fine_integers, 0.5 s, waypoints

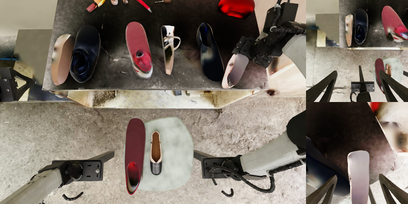R 459 -410 106, 32 -22 -92, -52 -86 2, 93. L 268 351 314, 45 0 -89, -1 -100 -1, 94. Camera 135 2 638, 23 -1 -97, -2 -100 1
45923,-40973,10582,28524,-7880,5701,9338,26760,35114,31400,-30515,155,-7325,9370

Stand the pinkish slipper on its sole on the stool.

46940,-42043,2654,28554,-7863,5501,9382,26732,35103,31385,-30530,140,-7302,9400
